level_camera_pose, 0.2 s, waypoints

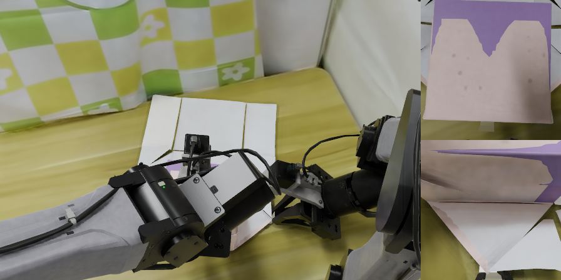R 112 707 346, -73 68 6, 8 1 100, 12. L -22 617 288, 4 88 47, 100 0 -8, 29. Camera 726, 0 82 57, 100 0 0
R528677336427568506508501600012 L495654322504588547600500492029

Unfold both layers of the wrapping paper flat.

R528677337427568505508501600000 L494655322503588547600501492029
